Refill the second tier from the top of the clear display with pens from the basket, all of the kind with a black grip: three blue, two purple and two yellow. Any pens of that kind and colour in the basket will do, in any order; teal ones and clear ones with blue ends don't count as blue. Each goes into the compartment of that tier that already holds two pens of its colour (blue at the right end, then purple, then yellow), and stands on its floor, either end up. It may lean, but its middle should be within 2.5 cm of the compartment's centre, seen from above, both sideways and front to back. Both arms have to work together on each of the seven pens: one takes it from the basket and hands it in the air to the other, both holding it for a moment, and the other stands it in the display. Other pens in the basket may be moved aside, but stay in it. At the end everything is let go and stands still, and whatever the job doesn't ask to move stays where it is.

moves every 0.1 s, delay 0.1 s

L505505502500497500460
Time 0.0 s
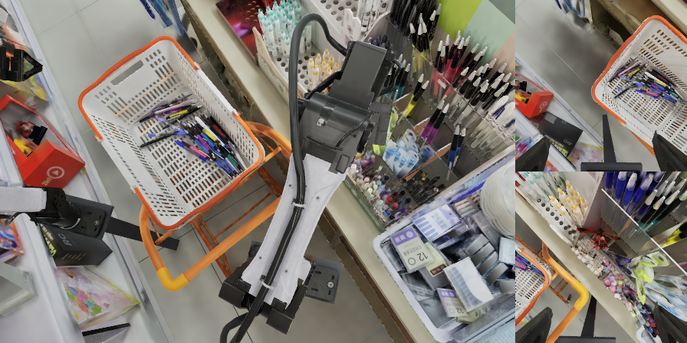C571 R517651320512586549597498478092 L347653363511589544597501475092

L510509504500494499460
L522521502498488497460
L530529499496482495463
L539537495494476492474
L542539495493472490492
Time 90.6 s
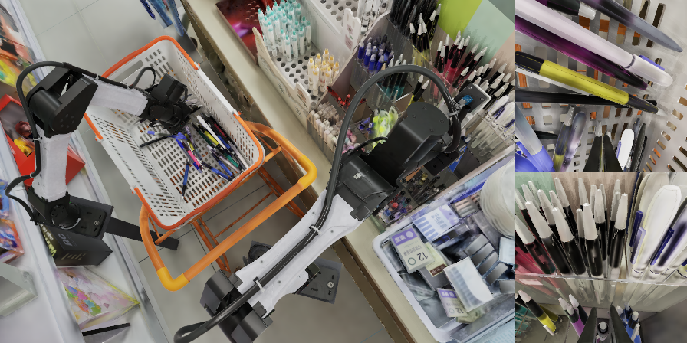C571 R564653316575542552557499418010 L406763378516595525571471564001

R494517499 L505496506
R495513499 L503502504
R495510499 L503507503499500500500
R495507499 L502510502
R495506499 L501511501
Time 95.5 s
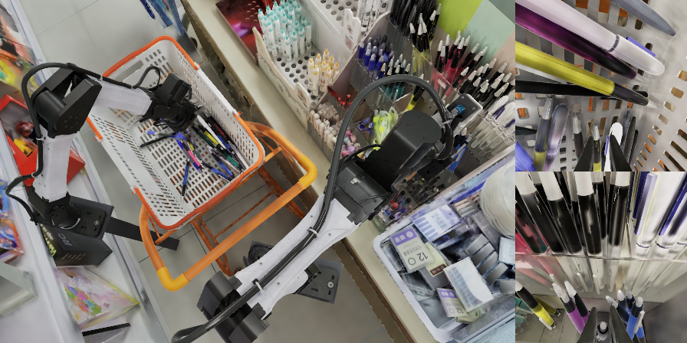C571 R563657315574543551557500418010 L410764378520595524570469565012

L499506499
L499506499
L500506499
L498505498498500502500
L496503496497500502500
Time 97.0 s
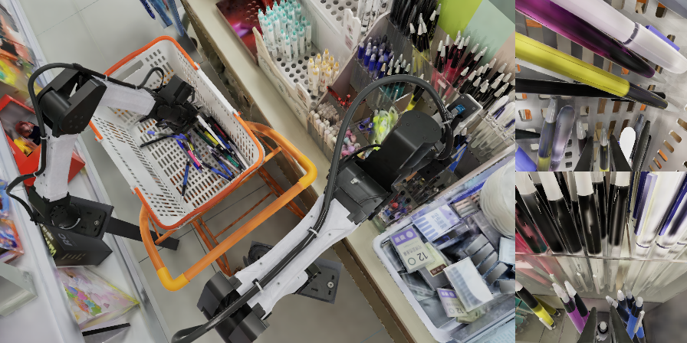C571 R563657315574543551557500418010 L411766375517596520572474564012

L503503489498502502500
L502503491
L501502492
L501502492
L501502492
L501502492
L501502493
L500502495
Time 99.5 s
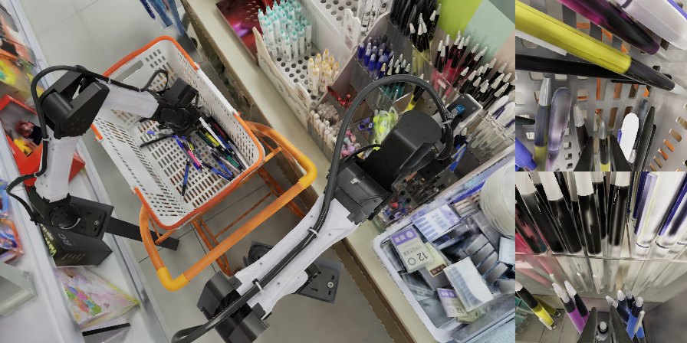C571 R563657315574543551557500418012 L413766373517597519574475563008

R500500500500500500509 L498504499500500501492
L498504499500500501492
L498504499500500501492
L498503499
R491497493498500501500 L493493494
R482495487496501502500 L489483489499500502492
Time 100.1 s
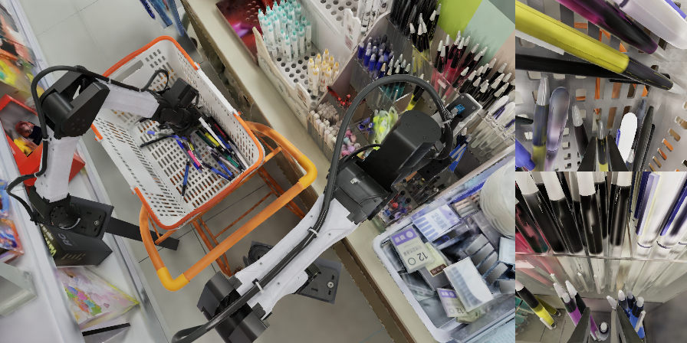C571 R562658314574545551557500418021 L413766373517597519574475563008

R469476484500500499500 L487460485498500502492
R464456485505500494500 L491436486499500502492
R453449499512494491500 L507408498503500496492
R445454513516488491500 L522390508506500491492
R437473528517482493521 L530386508504500486492
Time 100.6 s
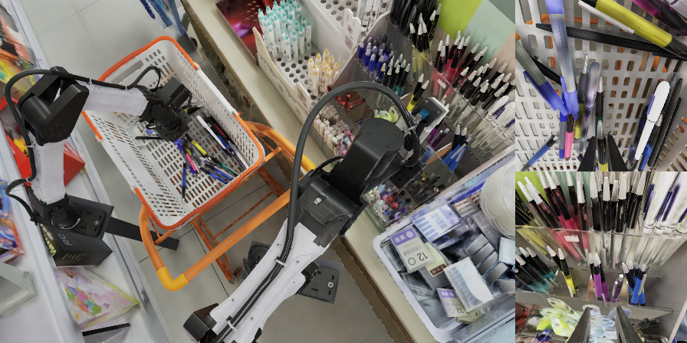C571 R543647313569538562566501425021 L405749362506600507576491564008

R434490537517479496521 L537386507501501482492
R432505540515477498511 L547386504496501472492
R432511540514476498500 L554386501491502465492
R430513535514475498500 L557396499485502459492
R428515531513474497500 L556405496481503455492
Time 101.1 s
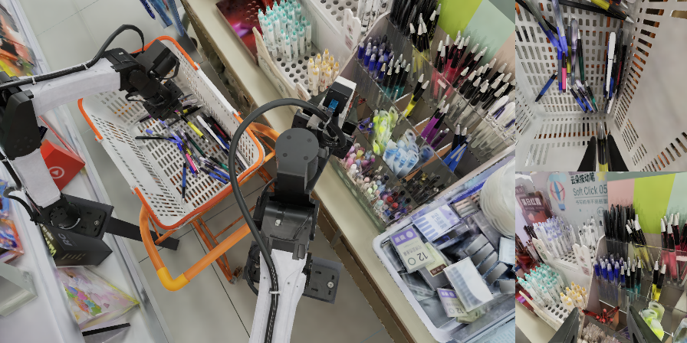C571 R510641330538510592591513461042 L419715361527596495574482565008

R427521524512474496500 L550418495478503454492
R426526520511473495500 L547426492476504455492
R428532514509474493500 L543435489476505458493
R429536511508475492500 L539441489475505461493
R433539506506476491500 L532446491479504466493
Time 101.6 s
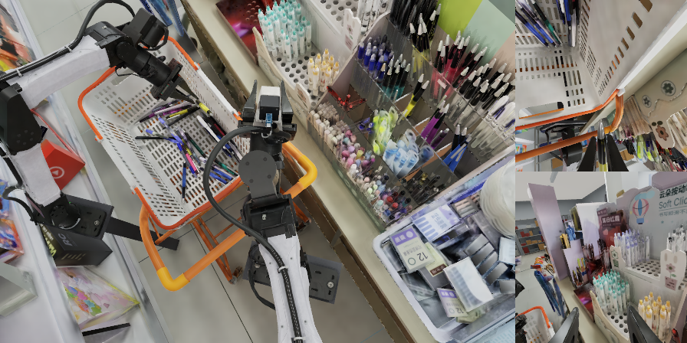C571 R481645337504485599599515499042 L433698360563573472565471570008

R437541503505477490500 L526447495482503469493
R443541505502479489500 L518452496486501476493
R445542508499481489500 L512458498489501481493
R452533516497486490500 L506465499493500486493
R459521522498490492500 L502471501496500489493
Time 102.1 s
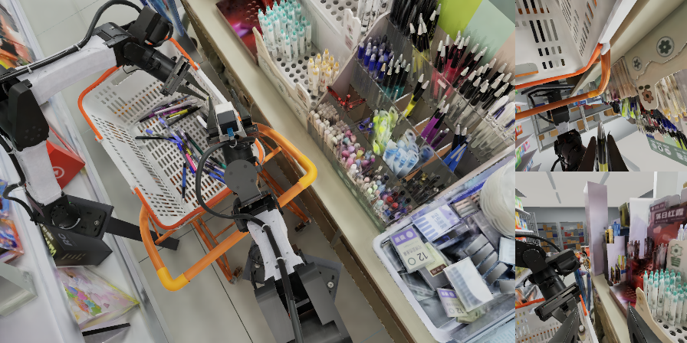C571 R454661341472480594595505530042 L442689357578547459558469575008

R472506522500494495500 L500475502498500492493
R480490521503497498500 L498477502499500493493
R489487512503498499500 L498478502500500493493
R493490507 L498478502500500493493
R496493503 L499480502501500494493
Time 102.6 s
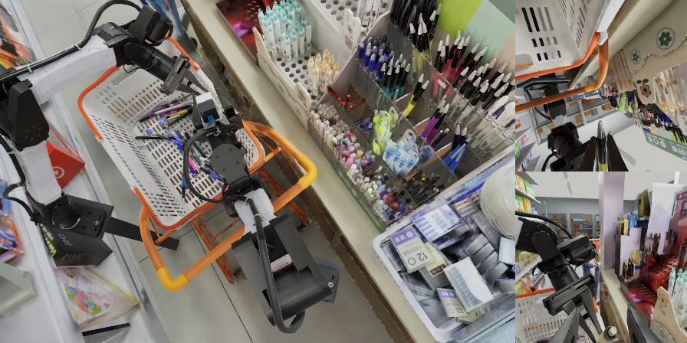C571 R447663347467482593594501534042 L443688357579544458557470576008

R497494503 L499482502502500495493
R497494503 L499484501502501496493
R497494503 L500486500503500497493
R497496503 L500488500503500497493
R498499502 L500491500503500498493
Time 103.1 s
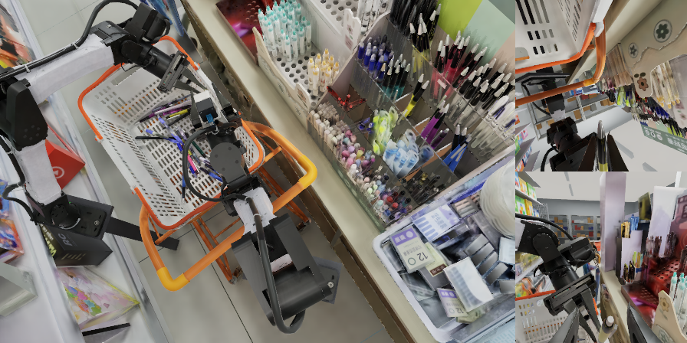C571 R446661347466481592594501535042 L442684358581540458556467576008

L500497500
L500502500
L500503501
L500503501
L500503501
L500503501
L500503500
L501503500
L500503500
L500503500
R502500500500500500460 L500503500
R503500501500500500460 L501503500
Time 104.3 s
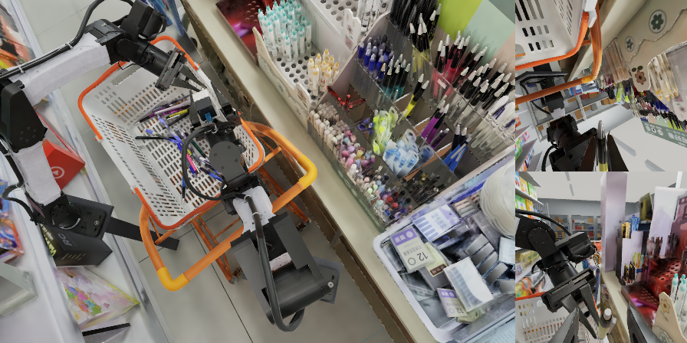C571 R446662348466481592594500535019 L442683358582540458556466576008

R503500501500500500482 L500503500
R502500500500500500491 L500503500
R501500500500500500491 L500503500
R502500500500500500491 L500503500
L500503500
L500503500
L500503500
L500503500
L500503500499500501519
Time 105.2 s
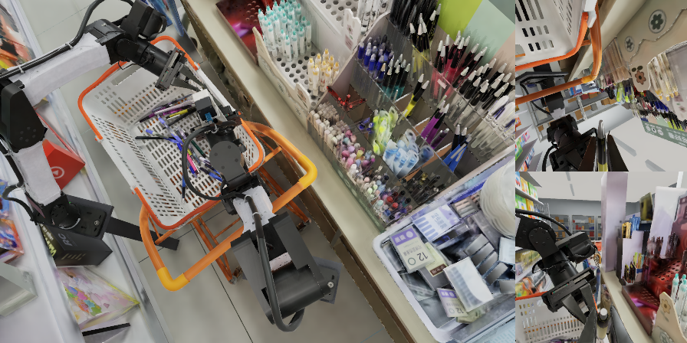C571 R446662348465481592594500535010 L442683358582540458556465576008

L500503500499500501519
L500502500499500501514
hold
hold
hold
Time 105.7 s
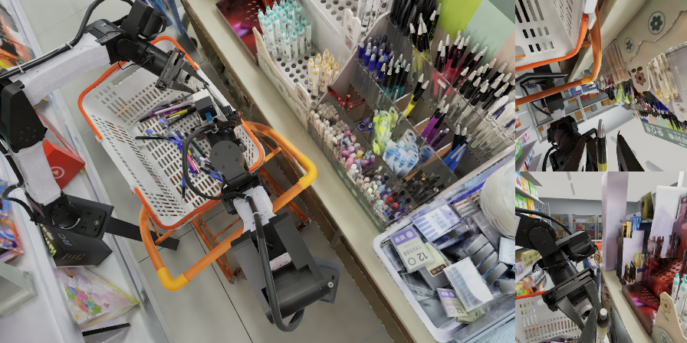C571 R446662348465482592593500536010 L442683358581541459556466576025

R510503499496504500491 L494501504500500502500
R518506498491508499491 L487499507501499503500
R532496493491513500491 L479504507508497508500
R542483489493518503491 L474510506513495512500
R552470486495521505491 L472522489516493520500
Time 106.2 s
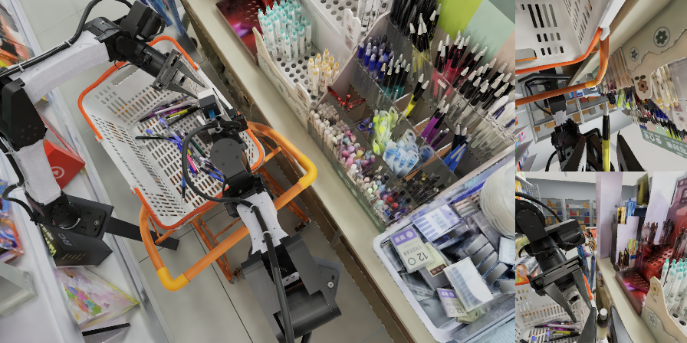C571 R451665346470495595596499530010 L438686358579546459557472577025

R556463485495523506491 L469528474516491526500
R561455484496525507491 L471533467516490529491
R563453483496526507491 L476537464515489531491
R569452482496528508491 L477547468514487529495
R572452482496530508491 L476553474514486527500
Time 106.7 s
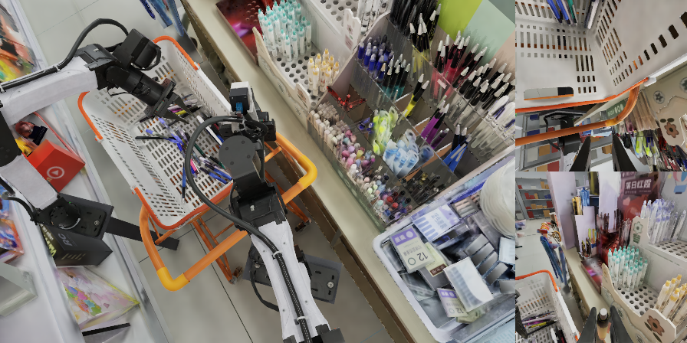C571 R478653339503511599600502496010 L428703344558578476559480578017

R576452482495531508491 L476559481512486523500
R578453482495532508491 L478560486511487518500
R580455485495532508491 L479562493510488512500
R579460488494531507491 L480566496507490510500
R581471493493529506491 L477572498504492509500
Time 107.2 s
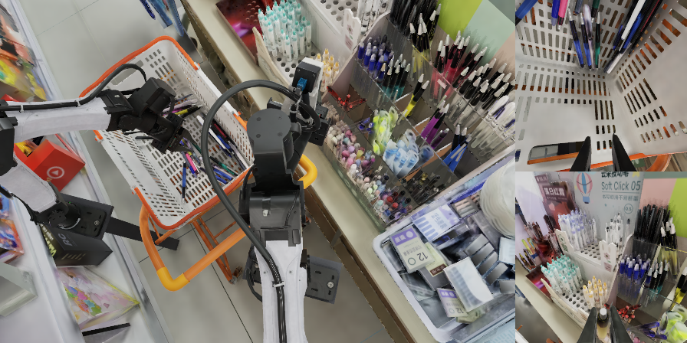C571 R512635330545525586588506452010 L424728338545589493553480583017

R581476495493527505491 L474575497501495508500
R577483497494523505491 L475566497500497507500
R572487499494520504491 L476558496498498507500
R560495501494515503491 L483545499498498506500
R551495501496512502491 L489537502498499506500
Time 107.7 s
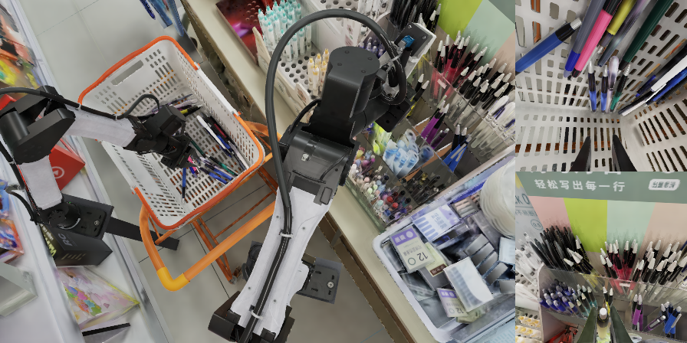C571 R546629329571538560564503423010 L417755337538592493551485585017

R536497502497507501491 L494526503499499505500
R527498503498505501491 L501517508500500502500
R514499503 L505506511
R506499503 L505501510503500499500
R502499503 L503499507503500499500
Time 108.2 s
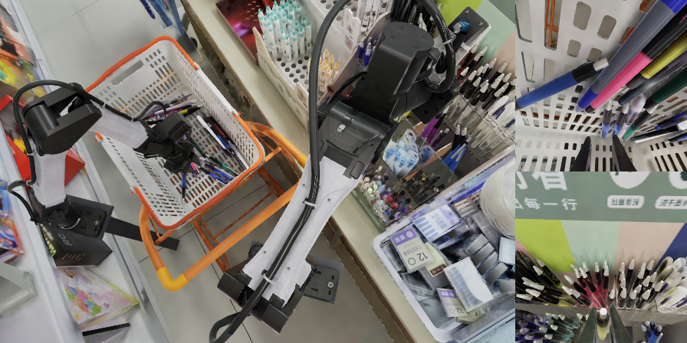C571 R556629329575541553557502418010 L415763336533594490551491586017

R502499503 L503499506503500499500
R502499503 L502499506
R502500503 L502499506
R501500503 L501499505
R501501502 L501499504
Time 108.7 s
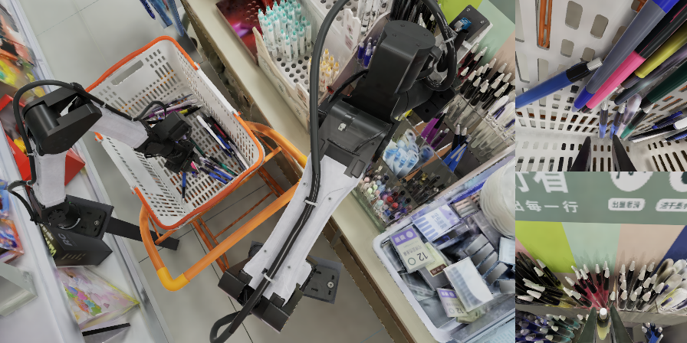C571 R557628329575541553557502418010 L416763337534594491551490586017

L501499503
L501499502
hold
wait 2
R500503501 L506508497499500501500
R500506502501500499491 L511516494498501502500
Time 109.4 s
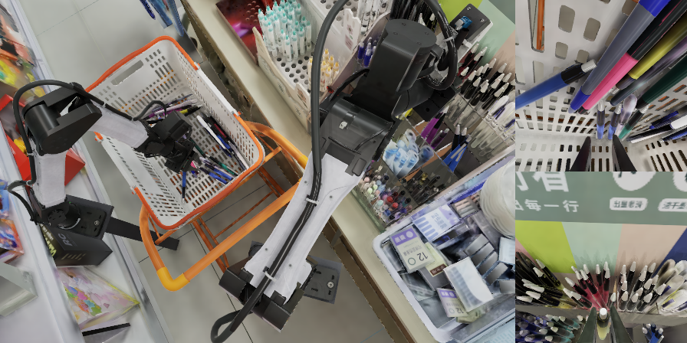C571 R557629329575541553557501418010 L416763338534594492551489585017

R500511502 L508515493497500502500
R499520501 L503510491497500502500
R497526498 L502503492
R495526497499501499491 L502501493
R494527496 L501502492
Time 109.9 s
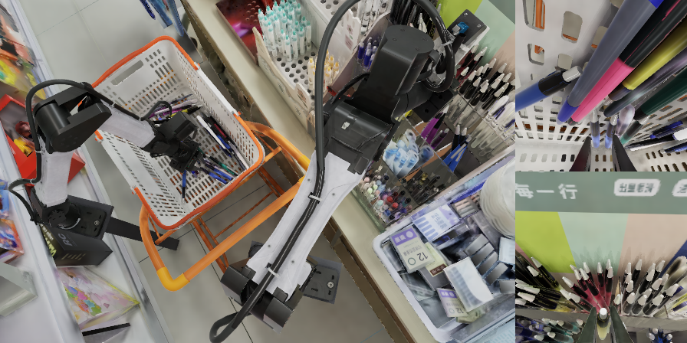C571 R558633331575539553557502418010 L418766338533594491551490585017

R495530494 L501502492
R495533495 L500502493
R494535495 L499502495
R494535495 L500503497
R493535494 L500505497
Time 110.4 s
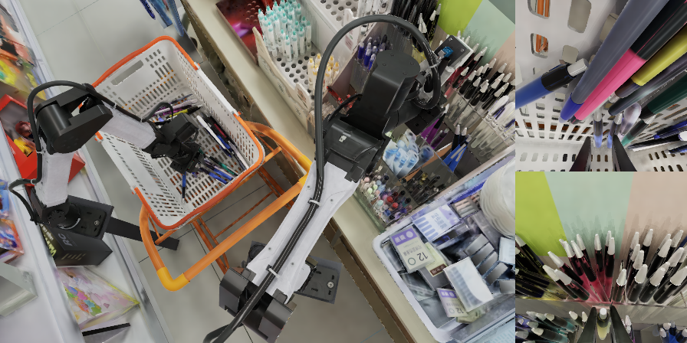C571 R557646331575539553557502418010 L418767337532594491551491586017

R493531494498501501491 L501506498
R493528494 L502505499500501501500
R495522495 L504504501
R495519495 L504503501
R495516495 L502504500
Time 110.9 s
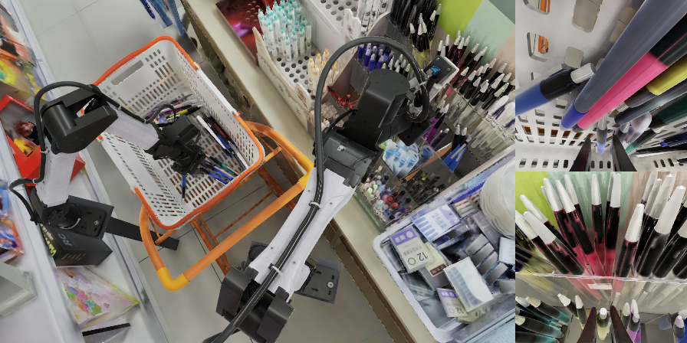C571 R557655330575540553557501418010 L419769336531594489552493585017

R495515495 L502505500
R495511495 L502503501
R495509496 L502501501
R495506496 L502499501
R495505496 L502499502
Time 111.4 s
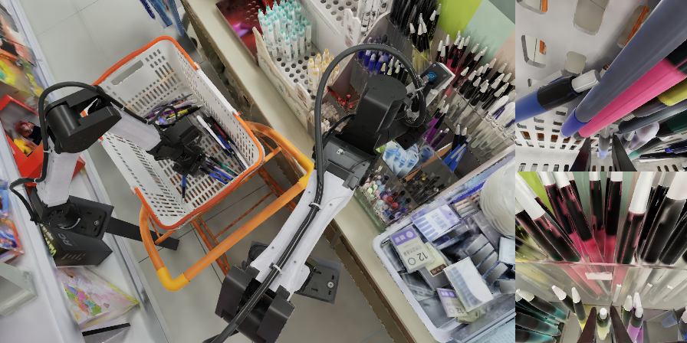C571 R556658330575540553557501418010 L419770336530595489552494585017

R496505496 L502499501
R496505496 L502499501
R497504497
R499502498
hold
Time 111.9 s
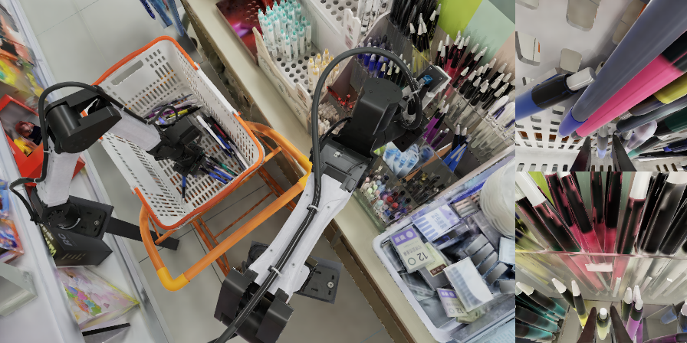C571 R555659329575540552557500418010 L419770336531594489552493585017

hold
hold
hold
R499500500500499500514 L500500500500501500483
R500500500500499500512 L500500500500501500483
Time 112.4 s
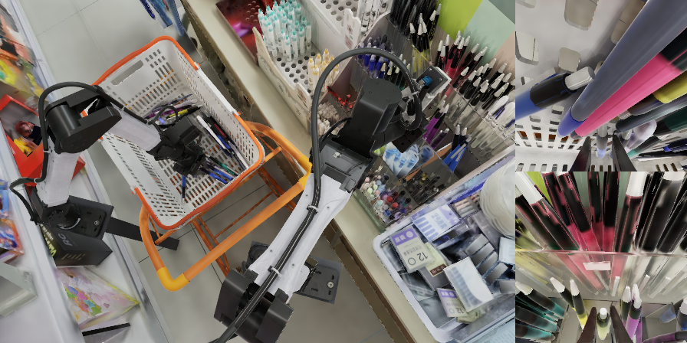C571 R555659328576540552556500417012 L419770336531594489552493585009

R500500500499499500509 L500500501500501500491
L500500500499500500491
L500500500500500500491
L500500500
R492498494498500501500 L493490499499499501491
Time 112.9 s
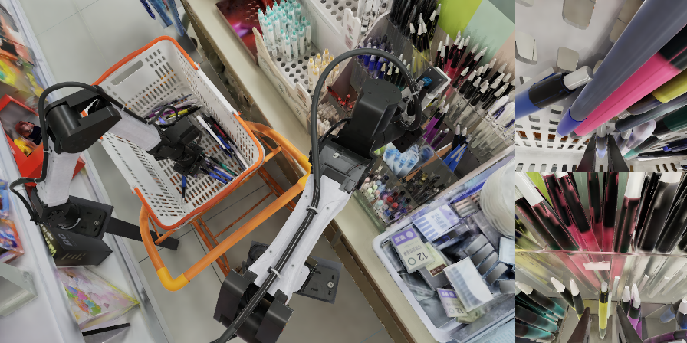C571 R555659328576540552556501417021 L419770336531594489552493585009

R483495487496501502500 L486480498
R470476487501499500500 L486457495499498502491
R463457489507498497500 L490436493
R451449500516489495500 L502418495501499498491
R442451509522482495500 L509411494500500496491
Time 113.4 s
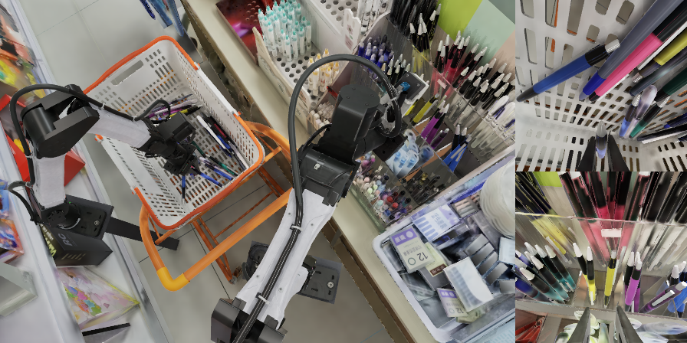C571 R543656324571543555561499421021 L415757333527595486552498585009

R437469518522474496521 L516410494498501492491
R434492525519469497521 L527407499498501486491
R432508529515465497511 L534403506495502477491
R430511528514463496500 L536401510491504470491
R428512525514462495500 L535407518488507462491
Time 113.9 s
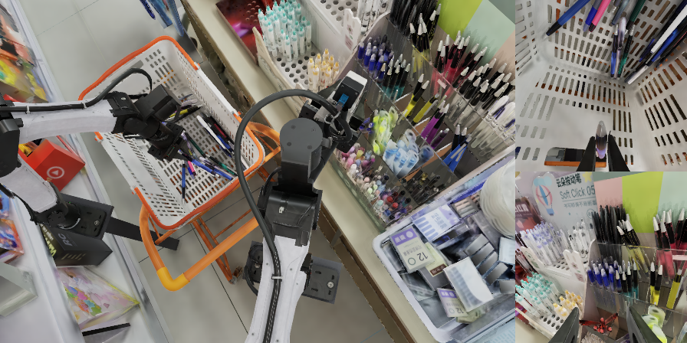C571 R518642331547513587586517451042 L421722332536592482554495584009

R425513521515461494500 L532413525486509458491
R425519517514462493500 L528423526485511456491
R426525514512463493500 L527430525484513455491
R430528510509466493500 L524443522484513458491
R435533509507469493500 L521449522485513459491
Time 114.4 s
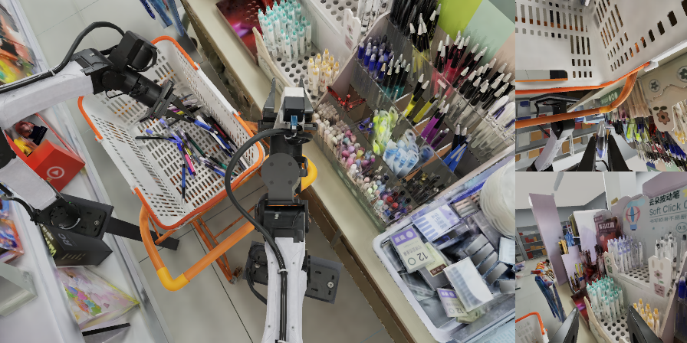C571 R487644337497479598599516506042 L434692347575557466553479582009

R441533506506472493500 L517453518487511464491
R445533504505474493500 L513456516488509469491
R449534503504476494500 L507466510490507478491
R451534503503477494500 L503474506489505485491
R453539507500480494500 L500482503491503491491
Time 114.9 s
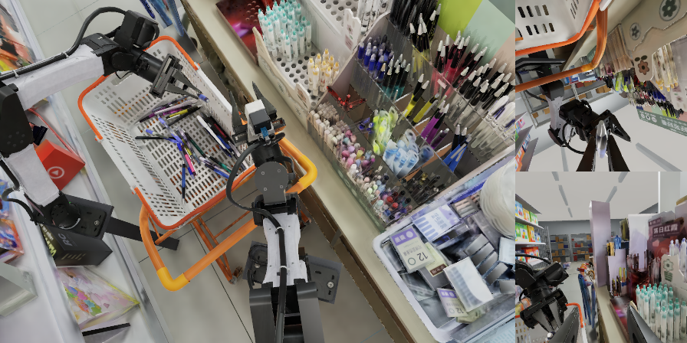C571 R468652339467467588593507537042 L440681354585527456552467579009

R454540511497482494500 L498487502493502495491
R455531517496485495500 L497490502494501497491
R457514521498489496500 L497492503496501497491
R467493520503493498500 L497493503496500498491
R477485516505497499500 L497494504496500498491
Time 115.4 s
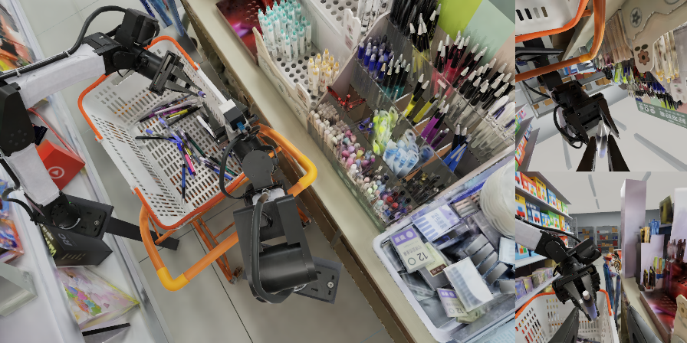C571 R448664344446471579582503557042 L440679354586521453552468580009

R488490511503499499500 L497495503497500498491
R493495508 L498496502
R497498507 L500498500
R497498506
R498498506
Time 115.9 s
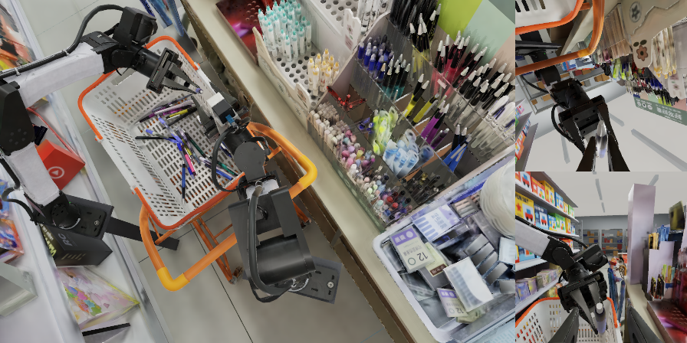C571 R446662346444469577581501559042 L439677355586518452551470580009

R498498505
R499499504
R499500503
R500500502
hold
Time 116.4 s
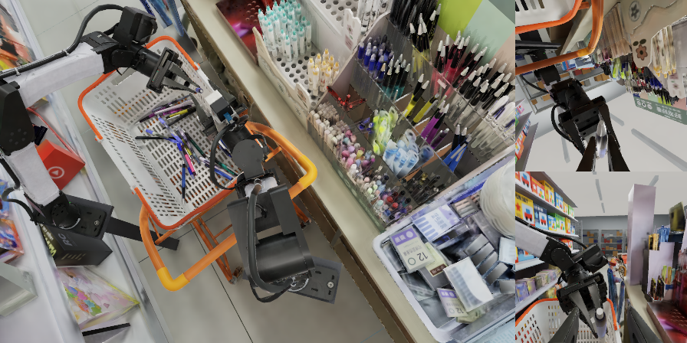C571 R445661347445469577581501558042 L440677355586518452551469580009

hold
hold
hold
R499500500500500500460
R499500499500500500460
R499500500500500500482
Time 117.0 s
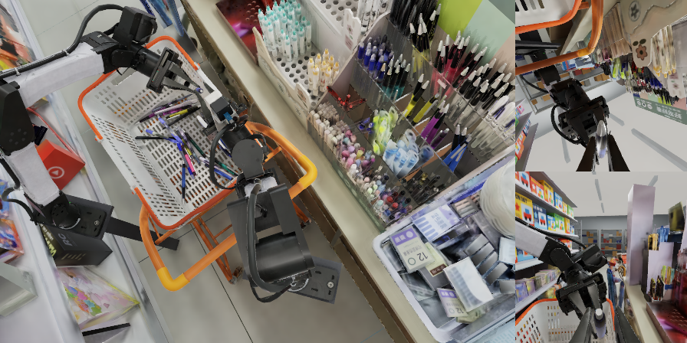C571 R445661347445469577581501558014 L440677355586518453551469581009

R501500500500500500491
R501500500500500500491
R501500500500500500491
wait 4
L499501500500500500517
L499501500500500500517
L500500500500500500513
hold
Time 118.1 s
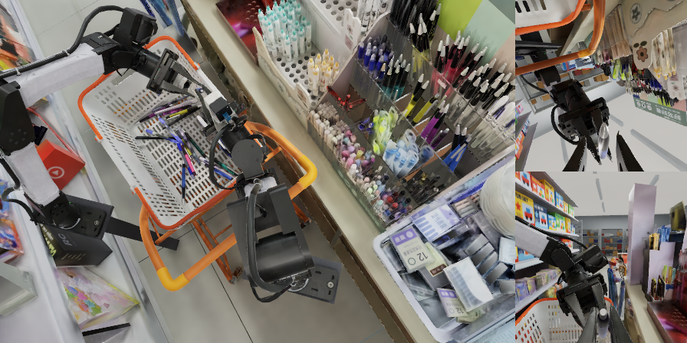C571 R444661347444470577581501559010 L439678355586518453551470581025

L500498501
L500498501
R507503501495504500491 L495498500498500502500
R516507502490508500491 L489499500495500504500
R529496496490514501491 L486496506
R540483489492518502491 L486491514504501498500
R548477485493521502491 L487493517509503496500
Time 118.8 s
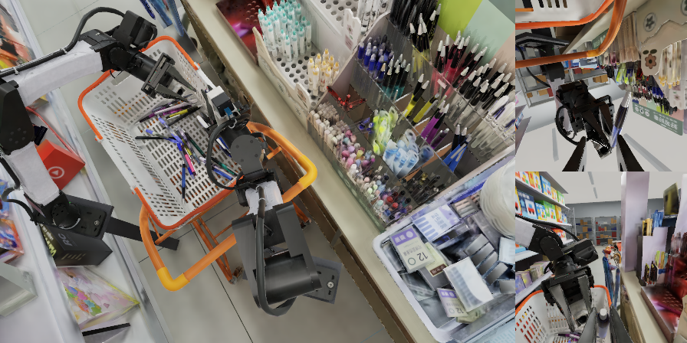C571 R450663347452483586586506550010 L434678353584521450553484583025

R551475484493522502491 L489496518514505494500
R553475483493523503491 L491501517522508492488
R554470484494524503491 L492505517527511491488
R557461483496525504491 L492513519535515491493
R559458480496525504491 L491519522541519490500
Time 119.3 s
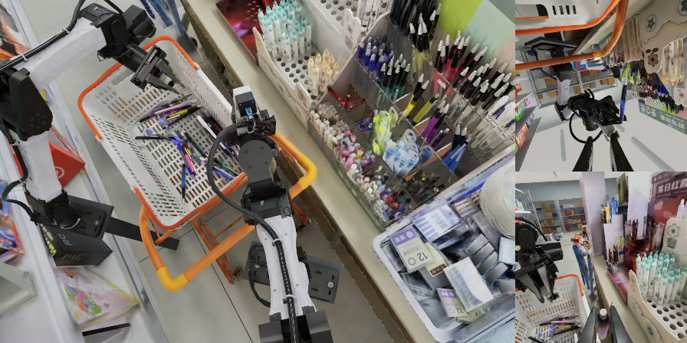C571 R468658341475498597596511525010 L430677356580525445560477577013

R563457475495526504491 L492525531551522489500
R565456472494526504491 L494529539559525488500
R544465480499518503491 L494523530545518492500
R521476490503509502491 L493516516526511497500
R506492497502503501491 L494511509513506500500
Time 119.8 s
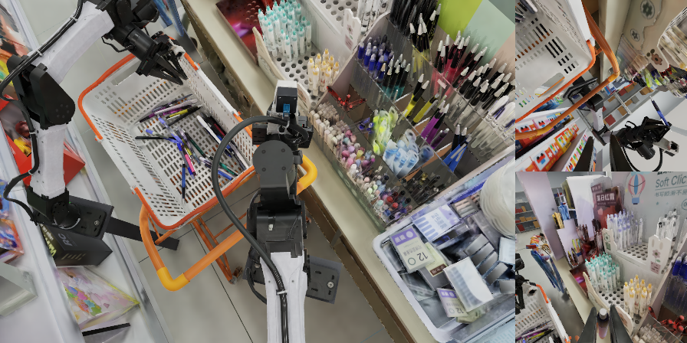C571 R490644333505507600599514494010 L429684365571546447569438537012

R504499498 L496506508507503500500
R503498498 L498505508505501500500
R503498499 L498504507503500500500
R503498499 L498504505
R502498499 L499502504
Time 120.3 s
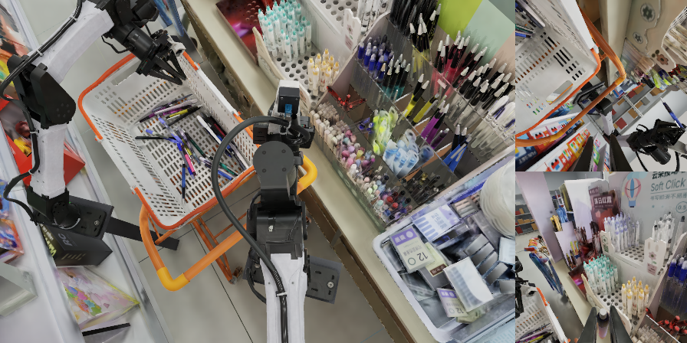C571 R491643332507507599599515492010 L427686367569550448570435530012

R501498499 L500501502
R500498499
R500498499
hold
R523489487496508502491 L497505508513506500500
R547478474492516503491 L493511516527513500500
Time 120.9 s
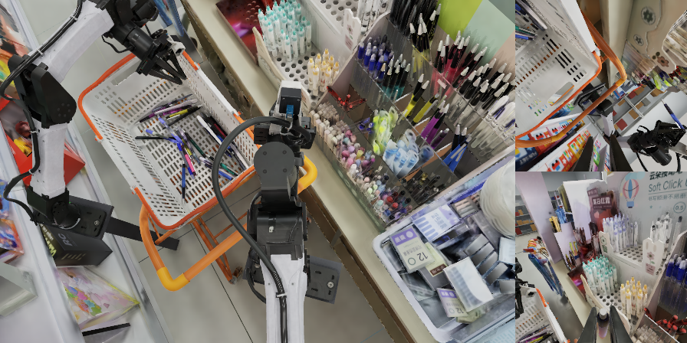C571 R494644331511511599598515488010 L427686368569552449570434527012

R562466465493521503491 L485515515532519503500
R562463463495520502491 L478518509532521506500
R562472464494519502491 L473520504531523508500
R564480467491518501491 L470519500530524509500
R568487472488518501491 L472513503534525507500
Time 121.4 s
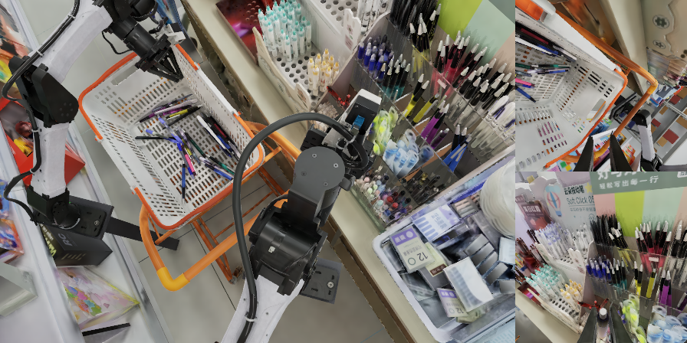C571 R524631314547522585585516449010 L422694372555571456575435489012

R572488476487517500491 L476504507538525504500
R571493483487515500491 L478500509540526503500
R570497487487515500491 L477502508539525504500
R559501493489511500491 L478504506539526504500
R551502496490510500491 L479506505538526505500
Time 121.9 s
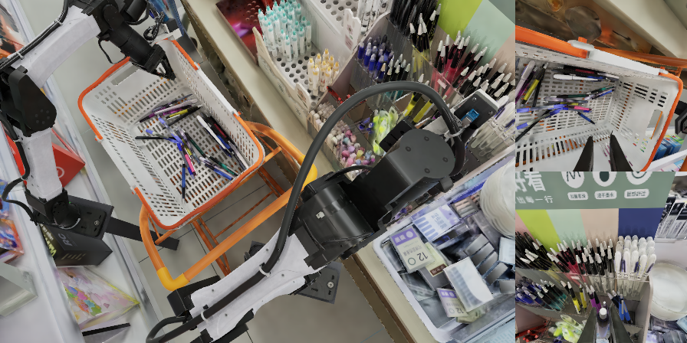C571 R558627304570536561563508423010 L413701380543589486566459437012

R538504498492508500491 L480506504538526505500
R528501498494506499491 L481507505538525505500
R516502498495503499491 L480516502536524505500
R508502499496501499491 L479526499533522506500
R504503500 L477541494526519507500
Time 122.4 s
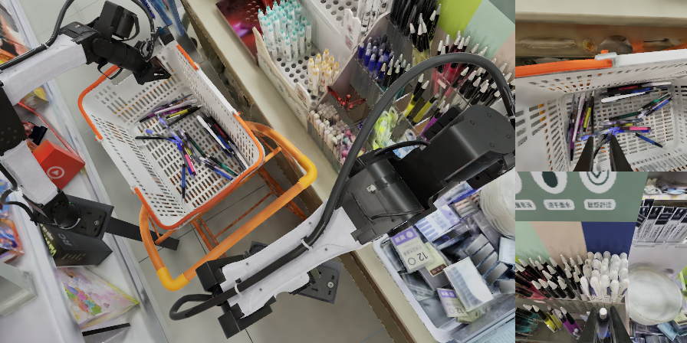C571 R569627304575540553557503418010 L407709386543588522543502410012

R503503501 L476551492521515506500
R502504501 L477563488514511506500
R502504502 L475571486509507505500
R502504502 L475579482501504506500
R502503501 L473585476494502508500
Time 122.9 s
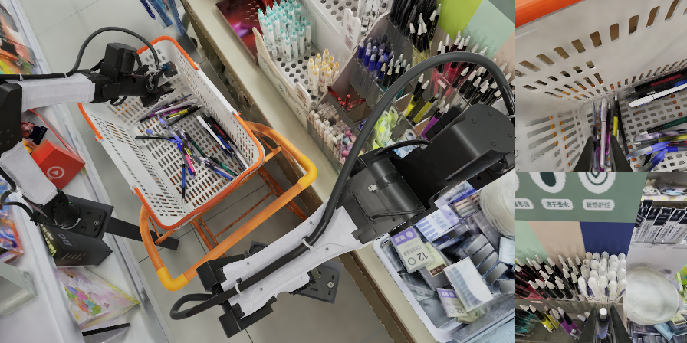C571 R569627304575541552557502418010 L402730386545581537531525408012

R501502501 L480569483493501507500
L488552493494500505500
L494534499496500504500
L500522506498500502500
L503506509
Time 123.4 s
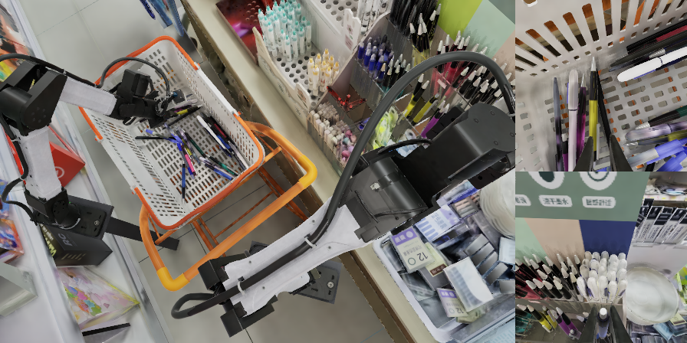C571 R569628304575541552557501418010 L396756382539588528528518406012

L501500507
L500498503
L500498502
L500498502
L500499501
L500499501
